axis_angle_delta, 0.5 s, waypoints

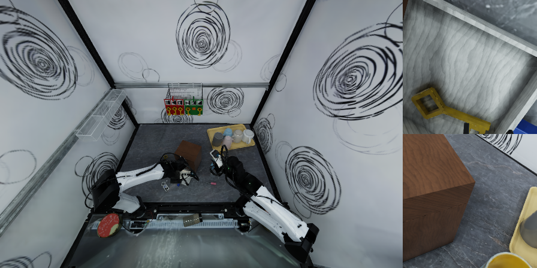R 225 -142 245, 75 49 -44, 62 -76 22, 30. L 189 79 73, 22 -12 -97, -98 -2 -22, 2. Camera -121 -57 892, 64 -1 -77, -1 -100 1

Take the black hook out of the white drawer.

right position: -1.7 3.9 -1.7; rotation: -0.77 -0.03 0.63 22.8
left position: -1.4 9.8 0.4; rotation: -0.27 0.65 0.71 21.8; gripper: 0.0
